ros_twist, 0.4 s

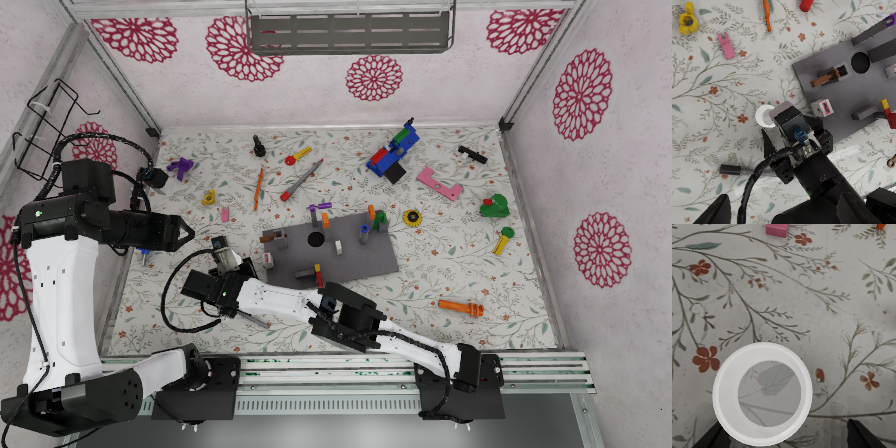R 265 243 27, 68 19 -71, 30 -95 4, 60. L 254 296 269, 34 -29 -89, -24 -95 22, 61. Camera -42 -35 905, 44 1 -90, -1 -100 -2

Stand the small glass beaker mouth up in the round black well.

right_twist: {linear: {x: 0.020, y: 0.007, z: -0.019}, angular: {x: 0.01, y: 0.00, z: 0.00}}
right_gripper: {position: 0.060}
left_twist: {linear: {x: 0.000, y: 0.000, z: 0.000}, angular: {x: 0.00, y: 0.00, z: 0.00}}
left_gripper: {position: 0.060}
